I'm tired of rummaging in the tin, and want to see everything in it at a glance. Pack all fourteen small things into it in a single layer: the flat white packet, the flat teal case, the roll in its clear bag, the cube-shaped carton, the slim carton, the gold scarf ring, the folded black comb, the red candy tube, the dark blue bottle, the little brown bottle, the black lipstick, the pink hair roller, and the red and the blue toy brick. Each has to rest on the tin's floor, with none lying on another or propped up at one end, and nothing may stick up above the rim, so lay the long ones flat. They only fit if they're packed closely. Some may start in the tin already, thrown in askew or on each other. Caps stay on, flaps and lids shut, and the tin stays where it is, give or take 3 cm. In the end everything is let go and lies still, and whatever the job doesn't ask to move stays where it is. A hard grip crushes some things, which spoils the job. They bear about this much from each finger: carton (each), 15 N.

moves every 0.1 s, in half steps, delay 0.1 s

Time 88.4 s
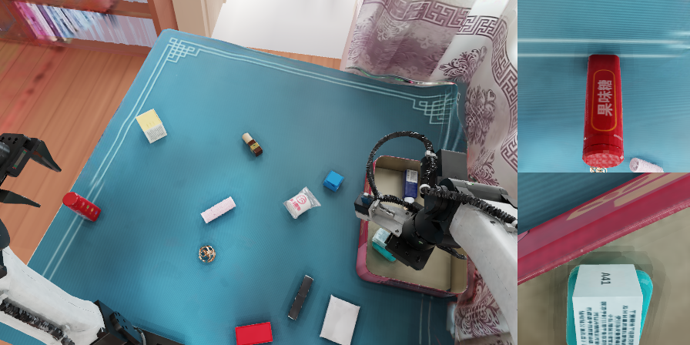C565 R567669283500600501559499581023 L405646303537593491528499596067

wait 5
R500482502
R501462506502500500500
R501436508
R502416512506498499500
R507402537513490495500
R510394563519480494500
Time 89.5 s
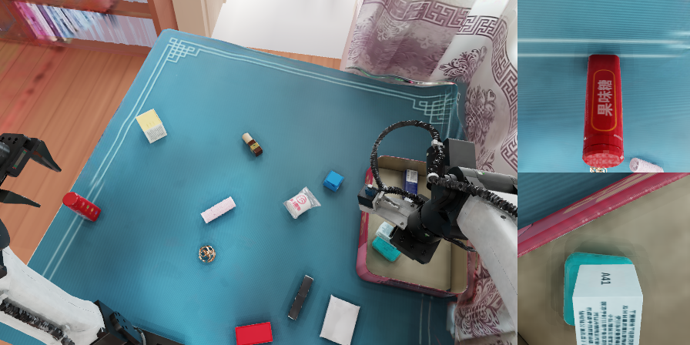C565 R567662285500600502559498581023 L405646303537593491528499596067

R511414581519470492500
R509442582515462491500
R505486550501468494500
R505508550499468492500
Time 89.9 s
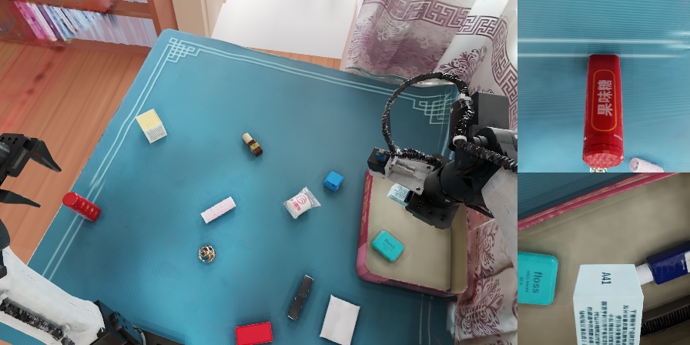C565 R569646299503599516549485586023 L405646303537593491528499596067

R509508557504470491500
R511498571510470490500
R511498571514472489500
R510502565514476489500
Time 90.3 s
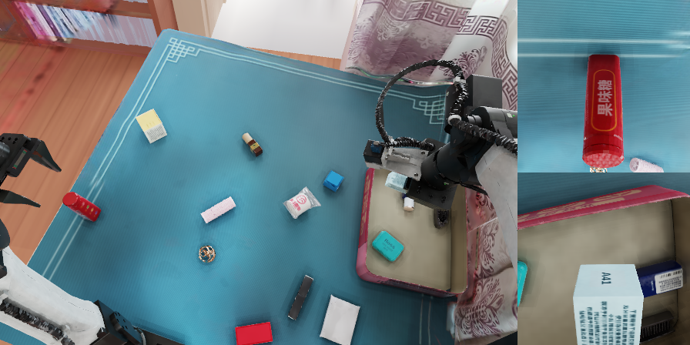C565 R570646306503598517537483591023 L405646303537593491528499596067

R509508559512478490500
R511508559512482490500
R513504557514484489500
R511502547513490491500
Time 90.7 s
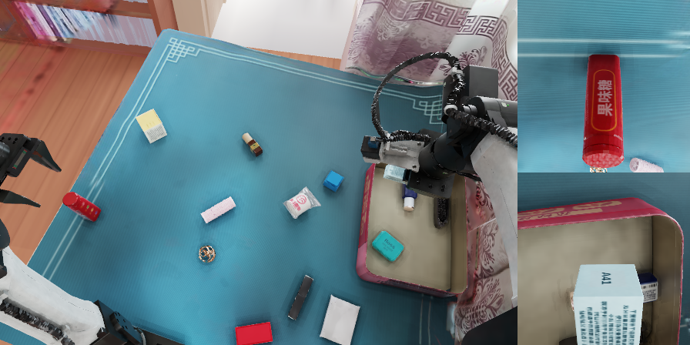C565 R570647311503598519529481594023 L405646303537593491528499596067

R510506541511490492500
R510512541511492492500
R510518541509492492500
R510522541509492492500
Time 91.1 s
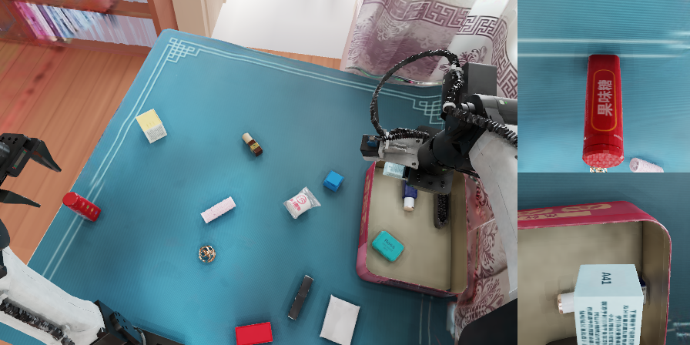C565 R570648313503598521525479594023 L405646303537593491528499596067

R511520539509492492500
R511512535511494492500
R510508533509494492500
R510506529509496492500
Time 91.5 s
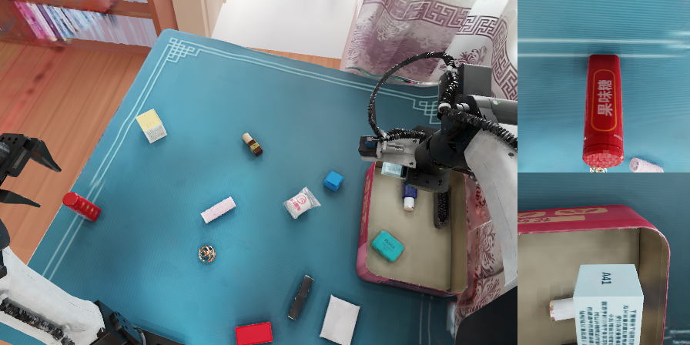C565 R570650315503598521523479595023 L405646303537593491528499596067

R509508527507496493500
R509508527507498493500
R508506523507498495500
R508502519505498495500
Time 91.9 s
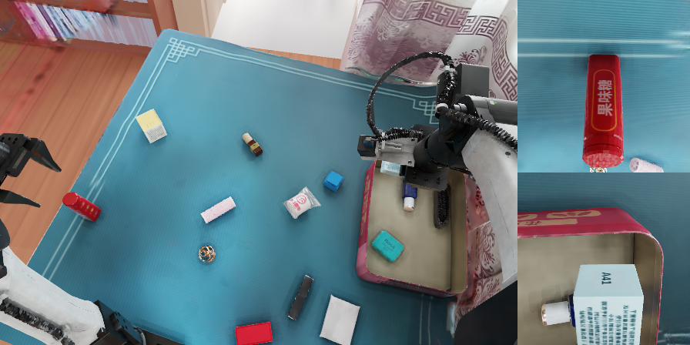C565 R570651316504597522522478595023 L405646303537593491528499596067

R506496511506500497500
R505496505
hold
hold
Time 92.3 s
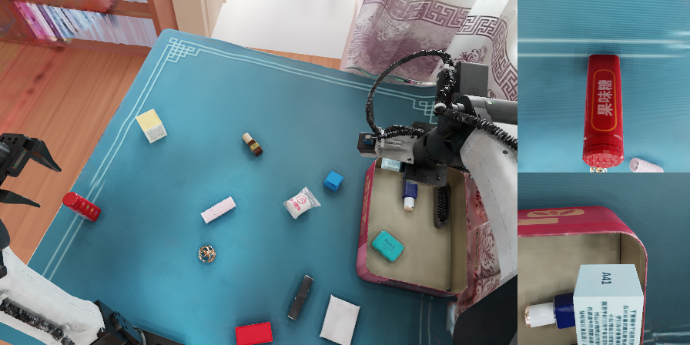C565 R571651319505597525521475594023 L405646303537593491528499596067

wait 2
R503516504
R504534509
R504554511
R503572507
R502578498494500501500
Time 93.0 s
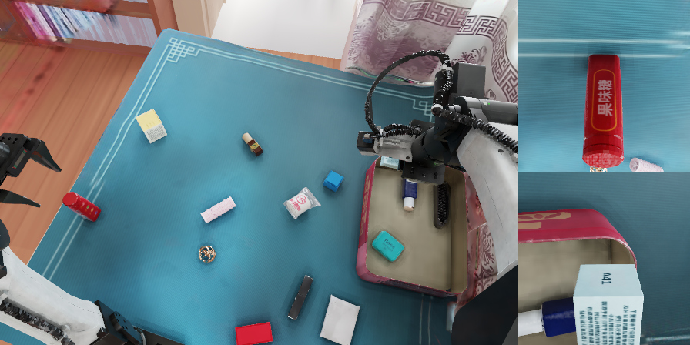C565 R572655321506596526521473594023 L405646303537593491528499596067

R501574494492500501500
R501552496494500501500
R501534496
R500522492
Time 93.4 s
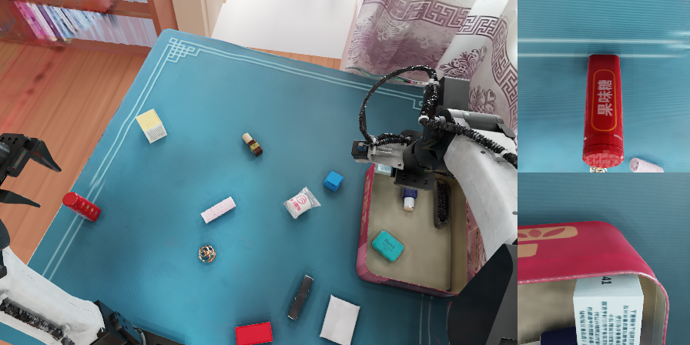C565 R572662321505597525521475594023 L405646303537593491528499596067

R500520490
R499520486494500501500
R499520486494500501500
R500518488494500501500
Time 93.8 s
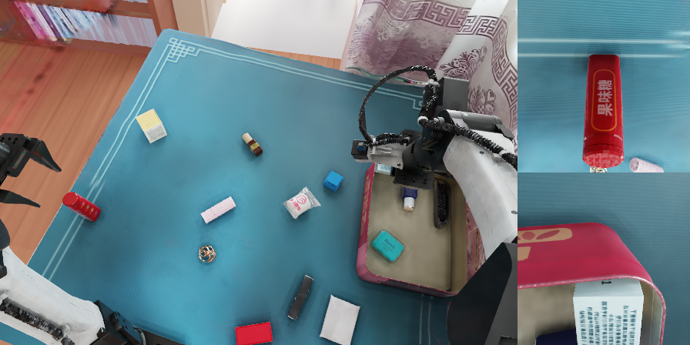C565 R572663321505597525521474594023 L405646303537593491528499596067

R501520496
R503522504500500500500
R501526504
R501526504
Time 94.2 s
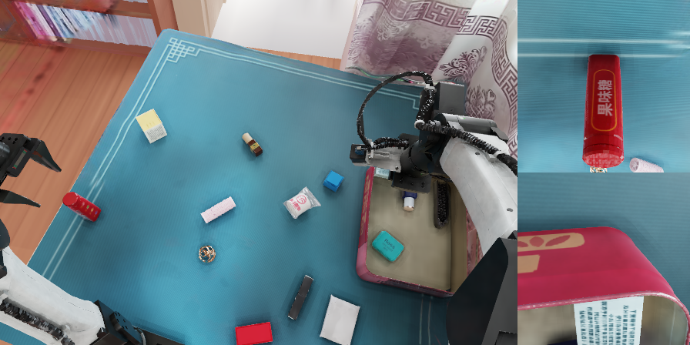C565 R572666321505597523521476595023 L405646303537593491528499596067

R501522504
R502518502
R502518500
R500518498498500500500
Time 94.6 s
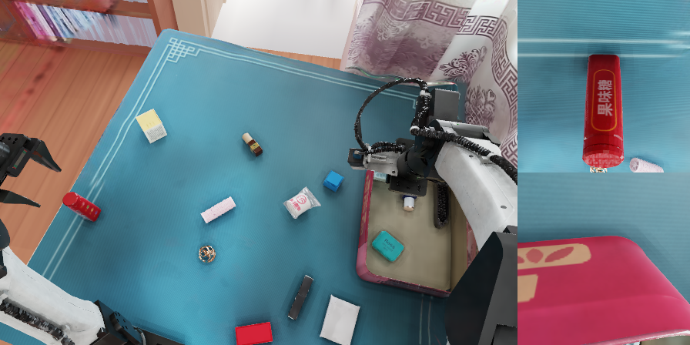C565 R572669321505597523521476595023 L405646303537593491528499596067

R500514500
R500508500
hold
hold
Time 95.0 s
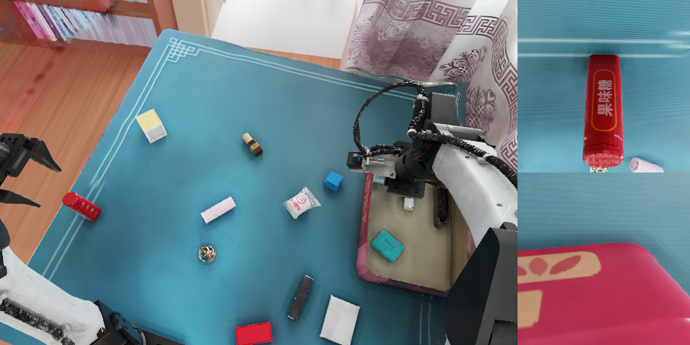C565 R571671320505597522521477595023 L405646303537593491528499596067

hold
R500500502500500500513
R500500502500500500513
R500500502500500500508
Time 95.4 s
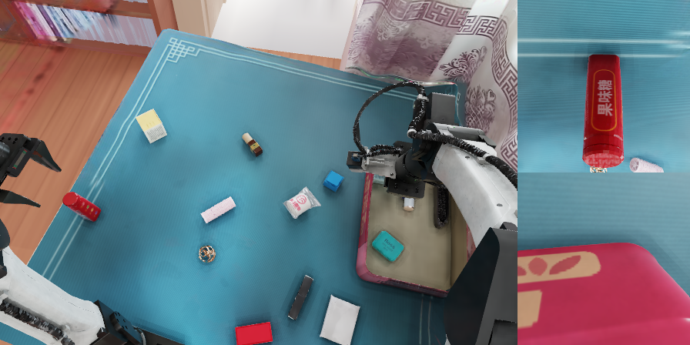C565 R571671320505597523521477595032 L405646303537593491528499596067

hold
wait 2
R500478502
R501458504
R499434492
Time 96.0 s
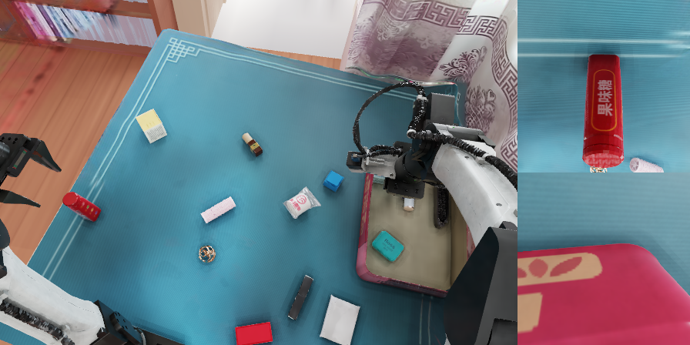C565 R572671321505597523521477595036 L405646303537593491528499596067

R494416479498502502500
R485406434489512508507
R479386402484522513507
R477384392485532515511
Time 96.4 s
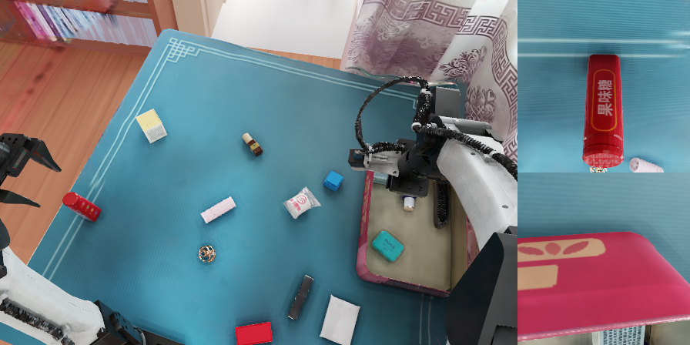C565 R571666318505598519522480595041 L405646303537593491528499596067

R473406389483540519508
R472444387478544523512
R472470385472548524508
R473478391472548524512
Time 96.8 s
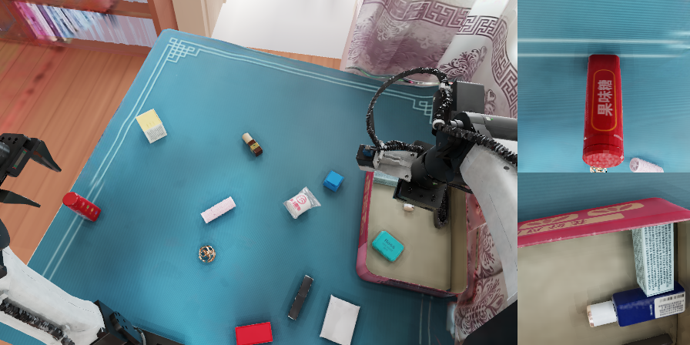C565 R569654305502599513540488591057 L405646303537593491528499596067

R475474401477546521508
R478470417483538517500
R480472428487534515500
R480478437488532514500
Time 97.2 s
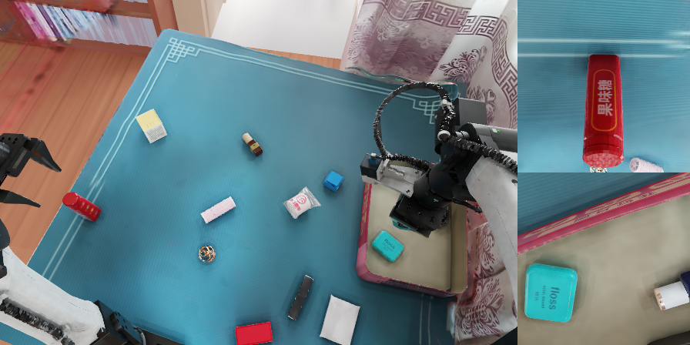C565 R567654296498600504554497584065 L405646303537593491528499596067

R481482441488528514500
R484480448490524512500
R486480456494520509509
R486482458494516509509
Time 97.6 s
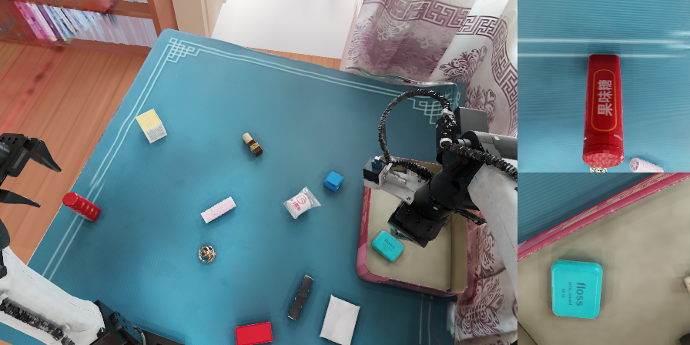C565 R567655292496600501562502578067 L405646303537593491528499596067

R486486458494514509505
R487488462496514509500
R487488464496512509500
R487482472500510508500
